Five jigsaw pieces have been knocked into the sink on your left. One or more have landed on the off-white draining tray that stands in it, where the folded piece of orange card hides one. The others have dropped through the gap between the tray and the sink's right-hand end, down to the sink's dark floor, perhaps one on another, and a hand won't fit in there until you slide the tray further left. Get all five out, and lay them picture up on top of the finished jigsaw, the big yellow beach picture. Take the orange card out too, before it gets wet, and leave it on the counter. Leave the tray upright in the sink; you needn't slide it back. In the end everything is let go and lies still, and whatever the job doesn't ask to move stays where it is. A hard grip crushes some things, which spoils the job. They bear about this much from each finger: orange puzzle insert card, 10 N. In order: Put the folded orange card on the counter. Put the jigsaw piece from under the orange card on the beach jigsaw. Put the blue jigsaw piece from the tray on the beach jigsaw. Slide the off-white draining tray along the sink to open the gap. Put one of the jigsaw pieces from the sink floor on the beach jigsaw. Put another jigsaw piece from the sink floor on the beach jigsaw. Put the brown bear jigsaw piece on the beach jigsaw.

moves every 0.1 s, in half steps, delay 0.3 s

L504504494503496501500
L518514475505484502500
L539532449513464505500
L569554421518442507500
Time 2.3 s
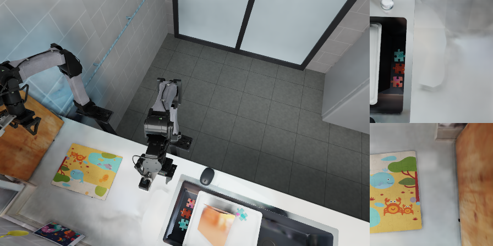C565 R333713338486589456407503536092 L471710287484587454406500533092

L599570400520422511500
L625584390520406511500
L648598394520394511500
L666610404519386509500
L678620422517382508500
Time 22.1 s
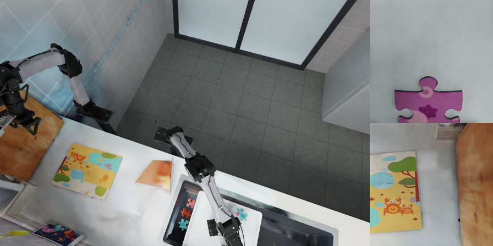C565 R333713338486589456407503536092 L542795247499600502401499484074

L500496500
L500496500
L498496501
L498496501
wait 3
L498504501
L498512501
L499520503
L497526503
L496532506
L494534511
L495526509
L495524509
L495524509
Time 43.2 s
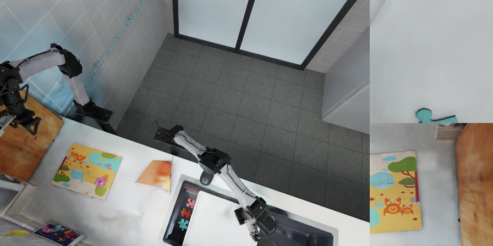C565 R333713338486589456407503536092 L572797257501600490404498472044

L497524508505500502495
L499480507505500502506
L499434507
L491392515
L478352525
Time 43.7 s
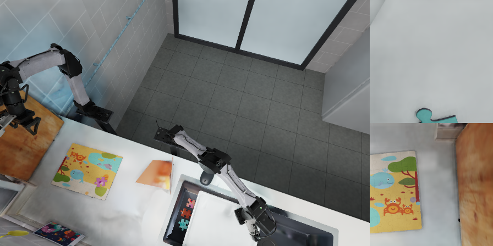C565 R333713338486589456407503536092 L572797257501600490404498472044

L473366524
L480378515
L491388504492502497500
L495392498489502494500
L496398495489502494500
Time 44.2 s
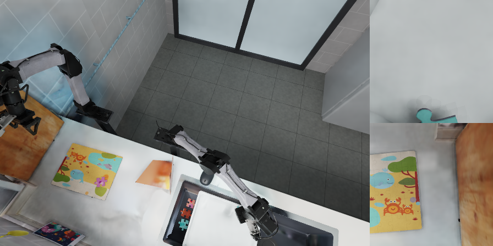C565 R333713338486589456407503536092 L571792260498600498404498471044

L496402495487502495500
L497408493487502495500
L499424492489502494500
L499452494492500497500
L497482497
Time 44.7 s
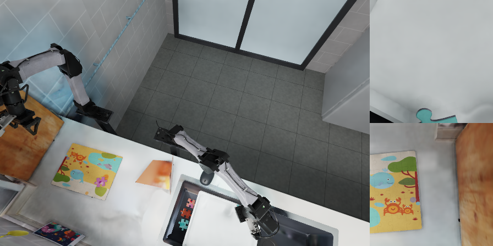C565 R333713338486589456407503536092 L571784261500600497404499471044

L495504498
L495510498
L497510497
L499510498
L499508498
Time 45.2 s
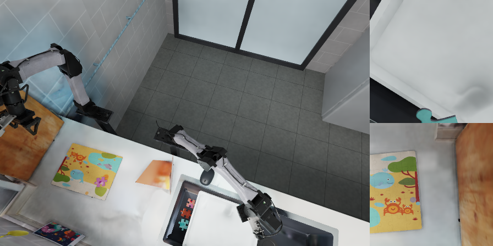C565 R333713338486589456407503536092 L571777260502600493404500472044

L499508498
L500508500
L500508500
L500508500
L500508500
L494508496500502500500
L478506483500506500500
L452506464500514500500
L421496438497522499500
L384490417497532497500
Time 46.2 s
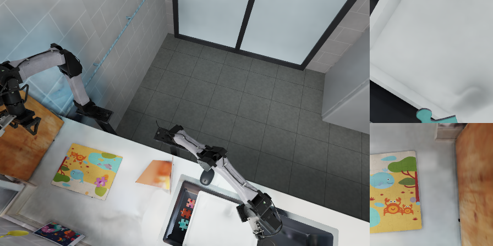C565 R333713338486589456407503536092 L570778260501600494404499472044

L351484405495540498500
L327474404494544496500
L307464408489548494500
L285462419487552495500
L265464437488556497500
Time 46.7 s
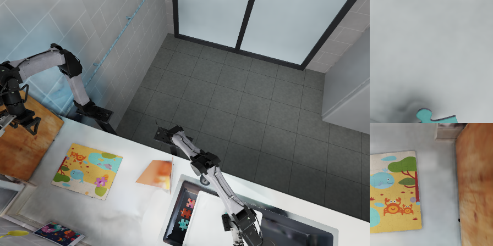C565 R333713338486589456407503536092 L545781247497600498400496493044

L250466454486560497500
L237472479487562499500
L232476509487564499500
L233474537487564501500
L241476566486566502500
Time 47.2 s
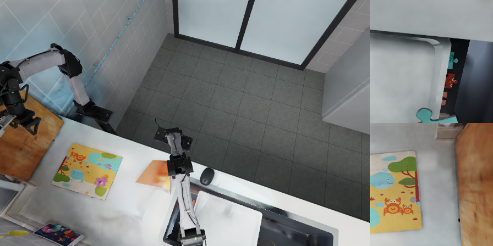C565 R333713338486589456407503536092 L493779238496600500406497535044

L254476591486564504500
L273480616487564505500
L295482631487562505500
L318486645490560507500
L343488651490558507500
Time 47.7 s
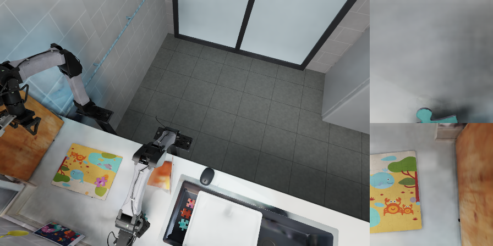C565 R333713338486589456407503536092 L437778256496600501435497576044

L368488654491554508500
L395490651491550508500
L416490640491544510500
L434490626491540510500
L448490609493534509500
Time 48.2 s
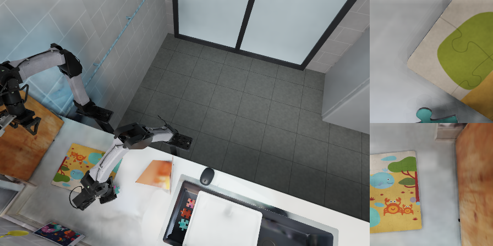C565 R333713338486589456407503536092 L405778292497600503474497596044

L461490588493528509500
L474492566495520509500
L484490539495512509500
L489490515495504509500
L492488501495500509500
